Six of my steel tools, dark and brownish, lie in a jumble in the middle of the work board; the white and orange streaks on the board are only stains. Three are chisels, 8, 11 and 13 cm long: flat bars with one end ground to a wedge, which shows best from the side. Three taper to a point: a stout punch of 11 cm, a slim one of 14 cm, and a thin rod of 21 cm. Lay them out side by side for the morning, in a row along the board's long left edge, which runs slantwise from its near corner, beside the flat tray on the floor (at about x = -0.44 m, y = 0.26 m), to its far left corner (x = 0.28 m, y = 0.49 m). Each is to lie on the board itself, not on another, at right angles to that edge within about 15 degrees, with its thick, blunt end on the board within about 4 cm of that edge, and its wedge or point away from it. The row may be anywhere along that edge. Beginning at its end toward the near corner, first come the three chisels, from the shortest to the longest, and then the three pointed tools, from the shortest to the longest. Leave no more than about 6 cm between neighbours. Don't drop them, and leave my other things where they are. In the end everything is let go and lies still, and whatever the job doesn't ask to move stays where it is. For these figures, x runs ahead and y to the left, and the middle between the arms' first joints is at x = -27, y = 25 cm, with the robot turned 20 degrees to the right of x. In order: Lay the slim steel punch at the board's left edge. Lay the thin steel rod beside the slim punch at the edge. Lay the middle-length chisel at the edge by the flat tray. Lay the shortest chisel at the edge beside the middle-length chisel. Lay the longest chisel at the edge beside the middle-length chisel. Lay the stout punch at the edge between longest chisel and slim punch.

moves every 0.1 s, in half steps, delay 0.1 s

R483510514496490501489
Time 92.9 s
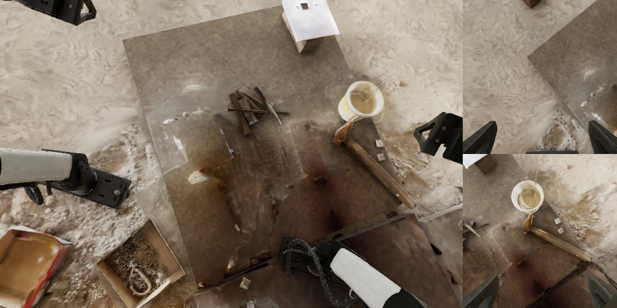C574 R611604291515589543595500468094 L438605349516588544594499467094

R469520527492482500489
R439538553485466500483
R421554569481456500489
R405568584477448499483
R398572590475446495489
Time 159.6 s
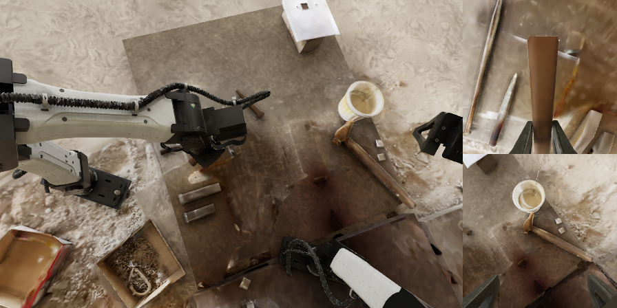C574 R610604291514589543595500469093 L500663295515599507561497421020

L467548427504554507490
L492572461500532521490
L517566488500516519490
L522558497498508515490
L529524499
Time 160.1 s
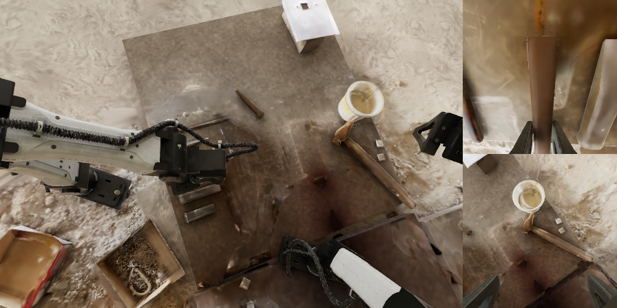C574 R610604291514589543595500469093 L488674283502600505535503406020

L535506499500504494490
L535502499500504492490
L535502499500504492490
L535502499500504492490
L534504500500504492490
L529502499500504492490
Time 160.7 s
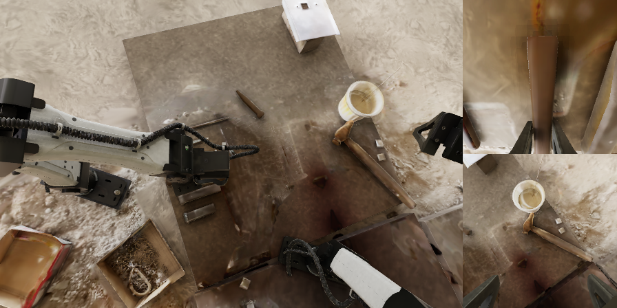C574 R610604291514589543595500469093 L489676283500600504534504406020

L525502499500502492490
L521504500500502492490
L518504498500500494490
L516504499500500494490
L515504500
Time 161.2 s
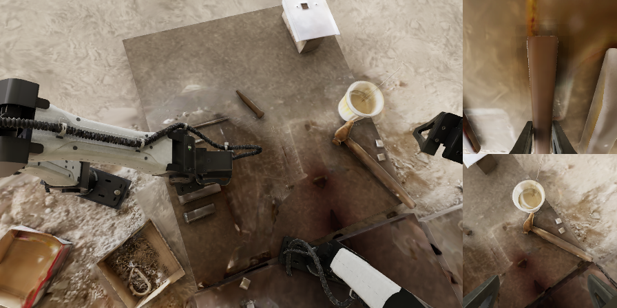C574 R610604291514589543595500469093 L491676283501600505533504406020

L515504500
L515504500
L515504500
L514504498
L515504500
L515504500
L515502500
L515504500
L515504500
L515502500500500494514
L515502500500500494514
L512502498500500494512
L491500499
L476500497499500509500
L472500498499500511500
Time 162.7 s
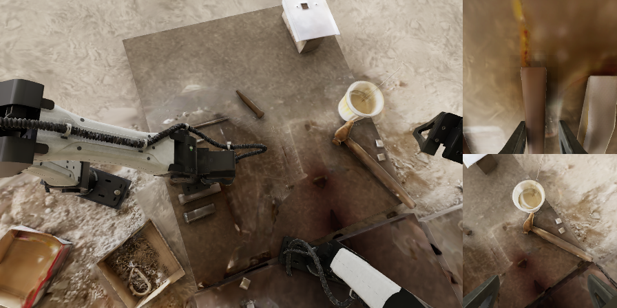C574 R610604291514589543595500469093 L496676284509599505533502406033

L474478498498496501500
L474456498500494492500
L471422509493452485500
L465400521487410485500
L496424560482370502500
L533452592478346515500
